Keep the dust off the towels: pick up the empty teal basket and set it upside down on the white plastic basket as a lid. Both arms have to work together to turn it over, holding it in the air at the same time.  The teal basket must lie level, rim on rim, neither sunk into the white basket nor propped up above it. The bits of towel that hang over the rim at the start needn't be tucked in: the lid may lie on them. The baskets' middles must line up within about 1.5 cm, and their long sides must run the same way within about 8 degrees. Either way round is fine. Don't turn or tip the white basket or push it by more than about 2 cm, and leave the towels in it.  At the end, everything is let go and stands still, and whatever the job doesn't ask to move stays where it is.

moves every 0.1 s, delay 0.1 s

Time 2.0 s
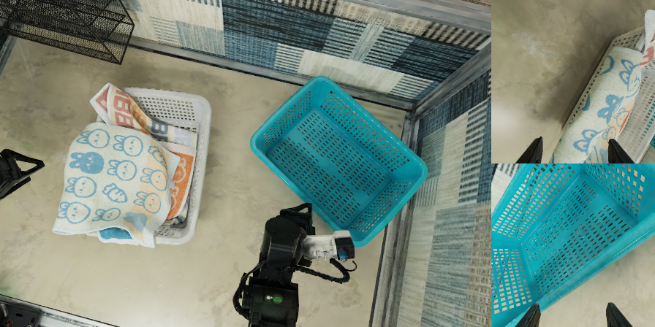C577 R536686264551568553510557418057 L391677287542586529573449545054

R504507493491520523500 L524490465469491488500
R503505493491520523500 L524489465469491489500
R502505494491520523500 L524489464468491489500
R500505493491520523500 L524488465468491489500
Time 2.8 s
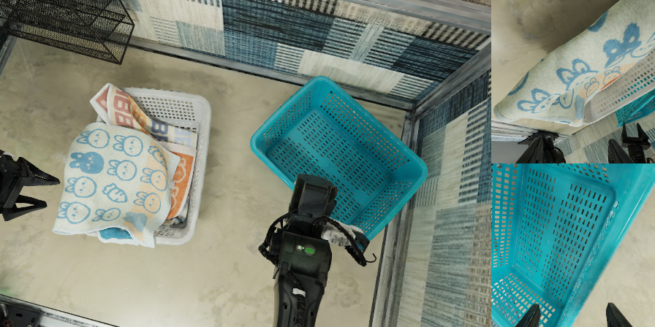C577 R539684269532589532458544421057 L406670274557582495554467577054

R496504487490513515500 L515489474476495494500
R496504487491512513500 L513489476478495494500
R497502489492511512500 L513489478479496494500
R498503489492510511500 L512490479481497495500
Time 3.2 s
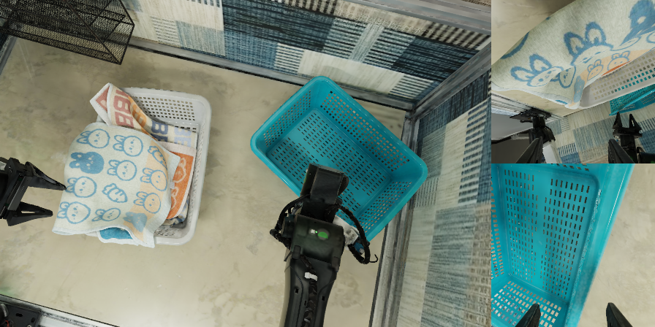C577 R538684270525593527446537424057 L409668271562578487549475584054

R498503488492508509500 L510491482484498496500
R499503489492507508500 L509491483484498497500
R499502488493507508500 L508491483484498497500
R499501489493507508500 L509491483484498497500
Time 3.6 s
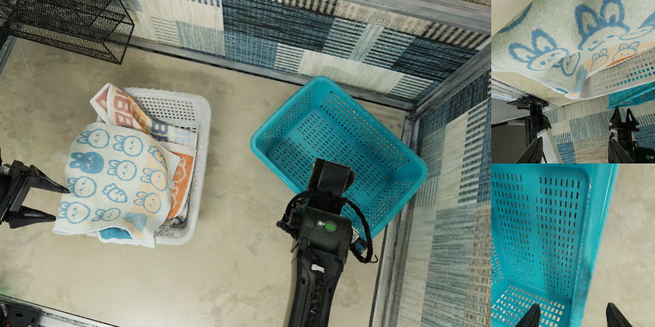C577 R538684270520595524438531428057 L412666269565574482546481587054

R499501489493507508500 L509491482484498497500
R499502490493505506500 L507491484486498497500
R499503489493504504500 L504493486489499498500
R499503488493503503500 L502494487490499499500
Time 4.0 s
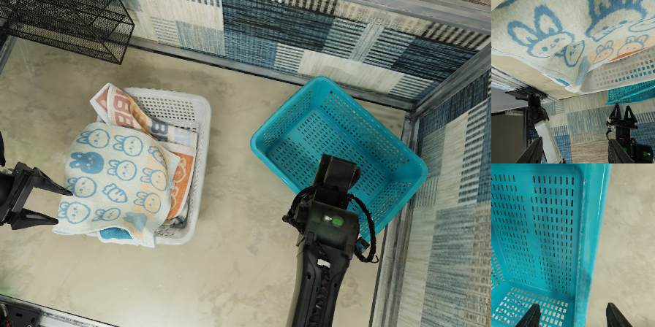C577 R538684271516596523433527431057 L414665267566572479544486589054

R499503488494502502500 L502495488491500499500
R500502489494502502500 L502495488491500499500
R500502489494501502500 L502495488492500499500
R500502489494501502500 L502495488492500499500
R500502490495501502500 L501495489492500499500
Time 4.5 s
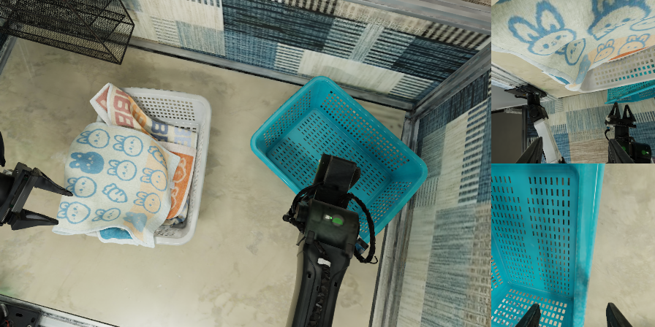C577 R537684271515597521432526431057 L414665267567571478543487589054

R500502490495502501500 L501495489492501499500
R501502490495502501500 L502495489492501499500
R501502490494501501500 L502496489492501499500
R501502490494501501500 L501496489492500499500
R501502490494501501500 L501496488492500499500
